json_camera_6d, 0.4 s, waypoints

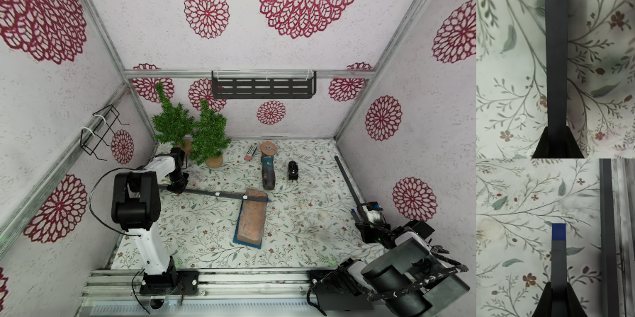R 508 279 731, -5 2 100, 100 -6 5, 14. L -278 155 856, -9 60 79, 23 -76 61, 14. Camera 795, 0 -63 -77
{"right": {"position": [0.508, 0.279, 0.731], "rotation": [-0.062, -0.998, 0.015, 0.997, -0.061, 0.054], "gripper": 0.014}, "left": {"position": [-0.278, 0.155, 0.856], "rotation": [-0.969, -0.237, 0.065, 0.227, -0.761, 0.608], "gripper": 0.014}}

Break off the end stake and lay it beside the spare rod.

{"right": {"position": [0.519, 0.294, 0.750], "rotation": [-0.012, -1.000, -0.002, 1.000, -0.012, 0.017], "gripper": 0.000}, "left": {"position": [-0.278, 0.155, 0.856], "rotation": [-0.969, -0.237, 0.065, 0.227, -0.761, 0.608], "gripper": 0.000}}
